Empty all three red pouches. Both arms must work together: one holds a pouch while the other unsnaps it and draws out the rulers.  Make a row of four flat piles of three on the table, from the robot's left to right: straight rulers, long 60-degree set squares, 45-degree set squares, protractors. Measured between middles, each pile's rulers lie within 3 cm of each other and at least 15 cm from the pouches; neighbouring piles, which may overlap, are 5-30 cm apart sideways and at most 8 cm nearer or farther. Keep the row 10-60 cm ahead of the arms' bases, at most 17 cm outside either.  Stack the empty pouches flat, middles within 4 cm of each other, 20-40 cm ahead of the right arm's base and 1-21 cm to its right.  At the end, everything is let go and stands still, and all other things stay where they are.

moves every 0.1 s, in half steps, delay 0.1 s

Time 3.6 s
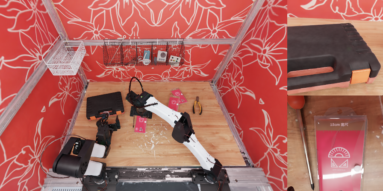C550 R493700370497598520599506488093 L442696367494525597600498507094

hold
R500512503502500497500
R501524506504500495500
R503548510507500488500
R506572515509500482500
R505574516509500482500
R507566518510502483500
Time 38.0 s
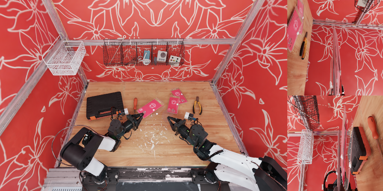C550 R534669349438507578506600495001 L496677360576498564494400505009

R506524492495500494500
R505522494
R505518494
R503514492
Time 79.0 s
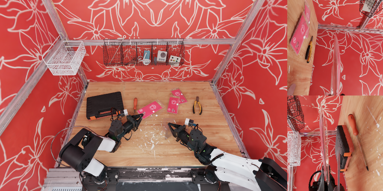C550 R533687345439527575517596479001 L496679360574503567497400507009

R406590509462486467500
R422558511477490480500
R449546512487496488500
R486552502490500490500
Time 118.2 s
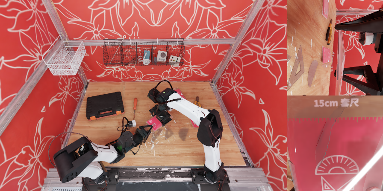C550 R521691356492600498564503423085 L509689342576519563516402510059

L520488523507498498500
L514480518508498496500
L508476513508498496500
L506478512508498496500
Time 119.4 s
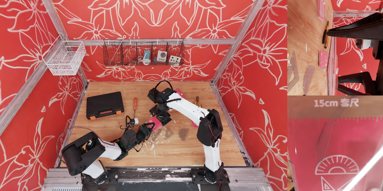C550 R521691356492600498564503423085 L512687345575516564515401506059

L500502500500500500460
L500502500499500502460
L500500500499500502480
L502492501500500497492
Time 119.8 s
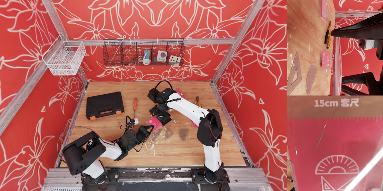C550 R521691356492600497564503423085 L512688345575517564516402507009

L502492501500500497492
L502492501500500497492
L502492501
L503492500
L501494498
L500494500
L500494500
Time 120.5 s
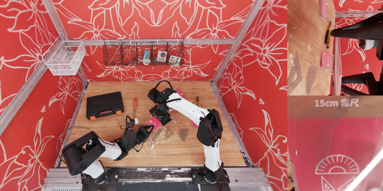C550 R521691356492600497564503423085 L512688345575517564517402507008

L500494500
L503494500
L502494501
L502494501
L502494501
L502494501
L502494501
L502494501
R506500495498498496514 L502494501
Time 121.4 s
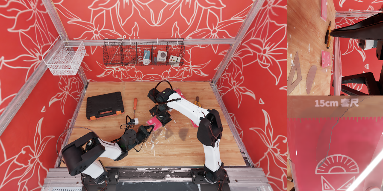C550 R521691356492600497564503423085 L512688345575517564517402507008

R511500488495498494510 L500494500
R513484490495498494508 L500496500
R516466489494500495500 L497504498
R507450500497500500500 L495518496500500507493
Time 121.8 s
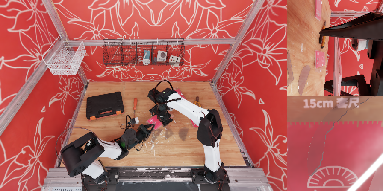C550 R522690355495600497564501423093 L513685345575514564512401507008

R498440509501500506500 L495522496500500507493
R496458505499498504500 L494522498500500507493
R498480496496496505500 L494522498500500507493
R509494482491492506500 L495524496498500509493
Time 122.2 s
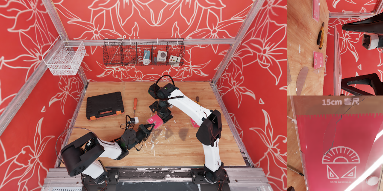C550 R521683357492600500564505423093 L512685346575513565512401506008

R518496476488490506500 L496522495497502508493
R544496465486494509500 L498512496
R563486460487498510500 L500510497
R558480453492498511500 L500508497
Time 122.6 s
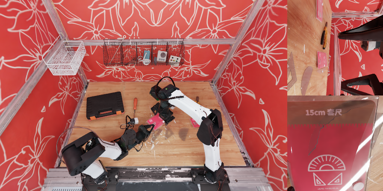C550 R528687354495599491564497423093 L512687345575516564515401507008

R538480456496496512500
R511484468499494512500
R497488480500496510500
R490484493502496511500
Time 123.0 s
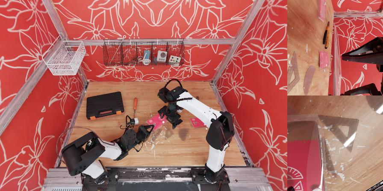C550 R534686349494599489564496423093 L512687345575516564516401507008

R490482493502496511500
R492482491500496510500
R493482490500496510500
R496482492500498507500
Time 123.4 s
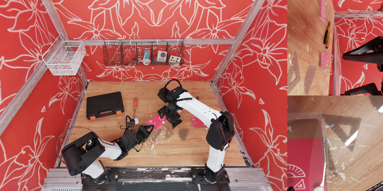C550 R534686349492599489564497424093 L512688345575517564516402507008

R498486493
R498492496
hold
hold
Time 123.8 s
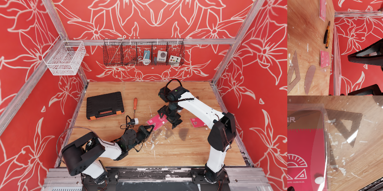C550 R533684349489599490565499424093 L512688345575517564516402507008

hold
R497512500502500501500
R492524501502498504500
R496534495498498503500
R500538490496498502500
R498526496
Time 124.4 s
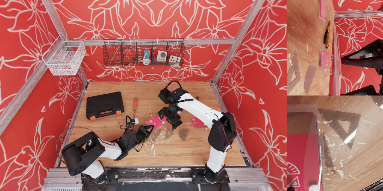C550 R534688347490599488565497424093 L512688345575517564516402507008

R496514502
R501506498 L502492501
R507506490 L502492501
R515508484 L500492503
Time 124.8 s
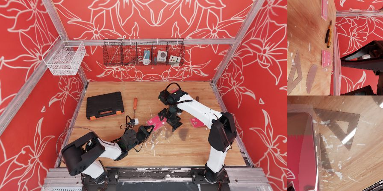C550 R534690346489599487566497425093 L512688345575518564517402508008

R520506477 L500492503
R520508477 L500492503
R518508476 L500494503
R514508481 L496494505
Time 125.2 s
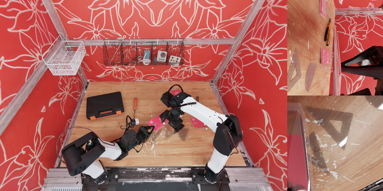C550 R536689343488599489566500425093 L513688344576517562516402507008

R512508484 L495496506
R510510487494500495500 L494498508501494498493
R511512486494500495500 L494500508501494498493
R510510487494500495500 L494498508501494498493
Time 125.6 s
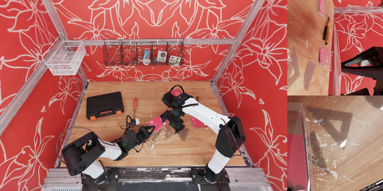C550 R536689343487599490566501425093 L513687343577517562516401507008

R510510487494500495500 L494498508
R510508487494500495500 L496496509
R510508487494500495500 L496496509
R510506487495500494500 L496496509
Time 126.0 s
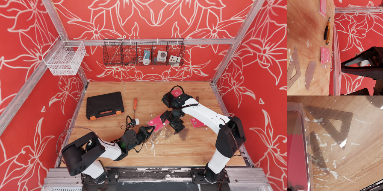C550 R536690343486599490566501425093 L513688343577517561516402507008

R508504489495500494500 L496494509503494500493
R510502490494500495500 L496492509503494500493
R512502491494500495500 L496492509503494500493
R509502492495500496500 L496494509
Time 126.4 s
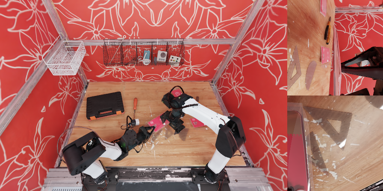C550 R536690342486599490566501425093 L513688343577517562516402508008

R507502490496500495500 L496494509
R507502490495500496500 L496494509
R509502492495500496500 L496494509
R509502492495500496500 L497494508
R507502490495500496500 L497494508
R507502490495500496500 L497494508
R506502492495500496500 L496494509
R506502492 L496494509
R506502492 L497494508
R506502492 L497494508
R506502492 L497494508
R506502492 L497494508
R506502492 L497494508
R506502492 L497494508
R512494487494498495500 L495494506
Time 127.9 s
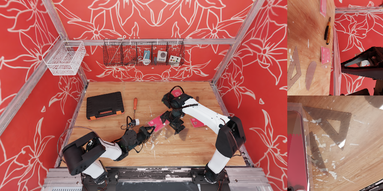C550 R536690342487599490566501425094 L513688343577517562516402507008

R517484480490498493500 L495494506
R520474480490498493500 L495494506
R523464480490498493500 L495498506
R523462480492498494500 L494504505
R522460481492498494500 L493512502
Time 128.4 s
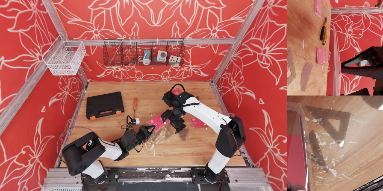C550 R537686343487599489566501425094 L514685344577513562513401504008

R518462483494500495500 L492518501494496505493
R514464488497500498500 L492520501494498505493
R496472512509502504500 L510524480492514507493
R475476544522502514500 L535532454490532507493
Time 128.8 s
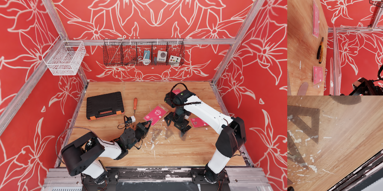C550 R544683334497597475566483427094 L507683351565510576512401504008

R464480558530502520500 L542534447488536506493
R459482564532502521500 L540532450488536506493
R459484564533502522500 L536528455489532504493
R458484566533502522500 L530524460492530504493
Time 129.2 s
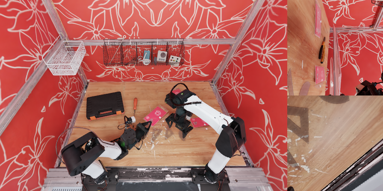C550 R545682333498596473566481427094 L508685350567513574513401505008

R460488563532502521500 L525518466493526502493
R461492558530502520500 L520514473494520501493
R467496550525500516500 L514512478496516502493
R470498543522500514500 L509508484497512500493
